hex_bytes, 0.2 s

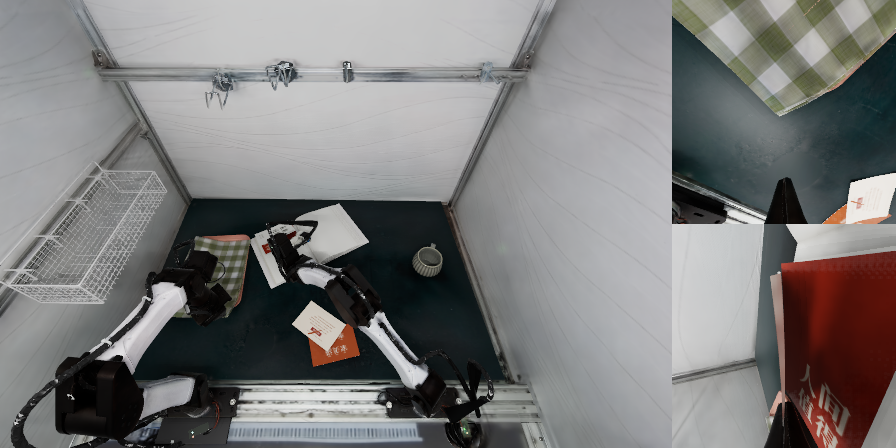R -230 862 628, -45 38 81, 19 93 -32, 0. L -335 811 320, 9 99 8, 68 -12 72, 0. Camera 915, 0 78 63, 100 0 0

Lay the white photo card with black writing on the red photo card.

8007F67FB800800800FFF800800800800800800FFF
